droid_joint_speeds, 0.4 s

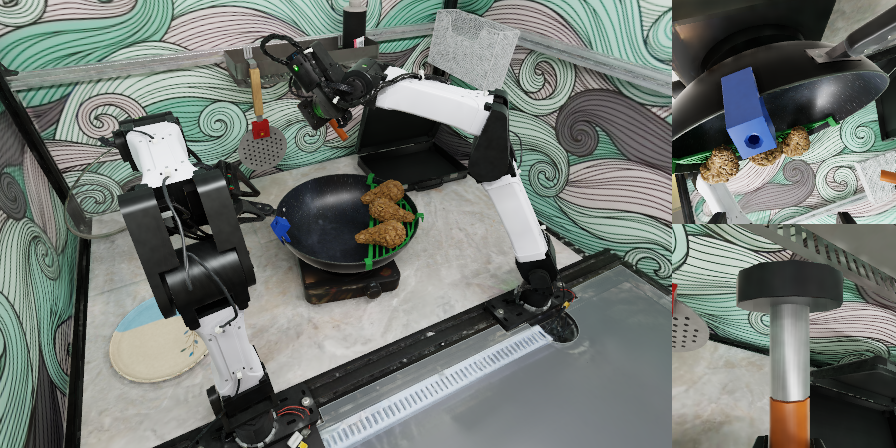R joints 45 124 132 -49 51 3, 475 -23 324, 89 -22 -40, -1 -88 47, 17. L joints 4 86 81 -79 49 -73, 279 194 245, 13 -75 -65, 93 -13 33, 50. Camera -291 292 665, 70 -32 -64, -42 -91 -1

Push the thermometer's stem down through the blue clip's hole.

[0.21, -0.21, -0.43, 0.48, 0.10, -0.56, 0.84, 0.03, -0.06, 0.09, 0.01, 0.11, 0.32, 0.46]
